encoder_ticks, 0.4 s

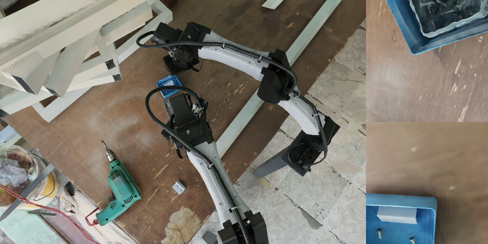R joints 14 140 136 -75 2 34, 503 -104 94, 19 3 -98, -33 -94 -10, 18. L joints -26 98 87 -63 -5 57, 348 80 163, 29 -4 -96, -95 -15 -28, 27. Camera 182 244 1135, 17 -21 -96, -76 -65 0
2213,3641,3590,1199,2065,2439,18,1753,3166,3040,1331,1992,2695,27

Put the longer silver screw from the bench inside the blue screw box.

2137,3547,3521,1188,2055,2350,19,1690,3212,3083,1336,1972,2773,26
